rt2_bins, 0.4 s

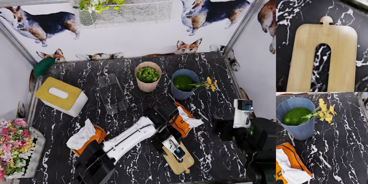R 265 -327 238, 81 -6 -59, -7 -100 0, 89. L 204 -141 67, -41 -43 -80, -54 82 -17, 71. Camera 79 5 843, 47 -2 -88, -8 -100 -2

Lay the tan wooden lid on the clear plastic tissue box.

0 128 128 128 128 128 128 9 118 133 104 146 139 114 62
